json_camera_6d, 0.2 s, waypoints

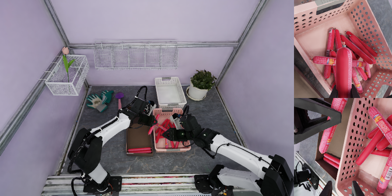R 105 213 773, -71 21 67, 70 26 67, 28. L 49 147 836, 66 28 70, 71 7 -70, 16. Camera 870, 0 -64 -77
{"right": {"position": [0.105, 0.213, 0.773], "rotation": [0.035, -0.943, 0.331, 0.699, 0.260, 0.666], "gripper": 0.028}, "left": {"position": [0.049, 0.147, 0.836], "rotation": [0.250, -0.956, 0.151, 0.710, 0.075, -0.700], "gripper": 0.016}}

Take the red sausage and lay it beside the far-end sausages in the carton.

{"right": {"position": [0.121, 0.197, 0.783], "rotation": [-0.266, -0.943, 0.202, 0.705, -0.047, 0.708], "gripper": 0.027}, "left": {"position": [-0.001, 0.141, 0.868], "rotation": [0.539, -0.841, 0.047, 0.586, 0.334, -0.738], "gripper": 0.009}}
